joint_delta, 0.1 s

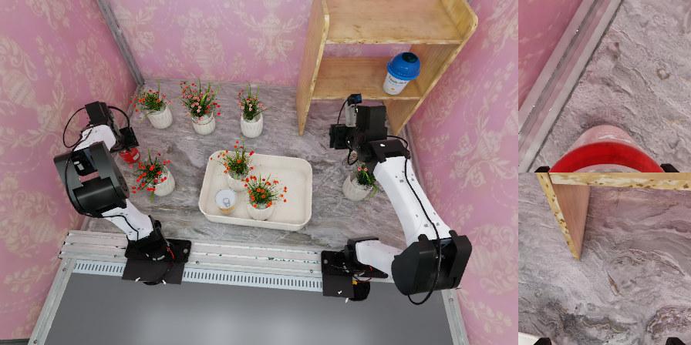R joints 12 65 59 -33 1 2, 343 -236 238, 75 13 -65, 17 -99 0, 66. L joints 30 90 57 -25 0 0, 337 495 89, 45 25 -86, 49 -87 0, 64. Camera -193 -15 902, 49 2 -87, 7 -100 1

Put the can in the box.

R500500500500500500501 L502458650331501501459
